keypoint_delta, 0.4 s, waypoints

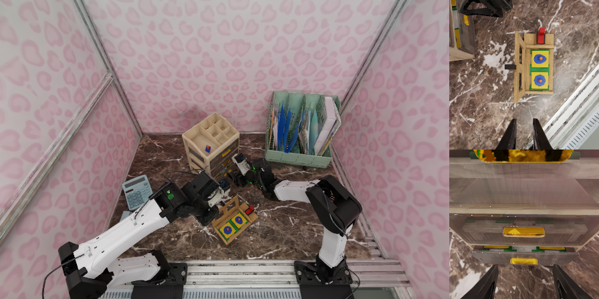R 36 773 516, -68 40 61, 67 1 75, 65. L -52 675 282, 32 91 26, 64 -1 -77, 20. Camera 887, -1 77 64, 100 1 0

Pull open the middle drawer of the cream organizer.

R493485500494485506504483510 L500500500503500496498500503
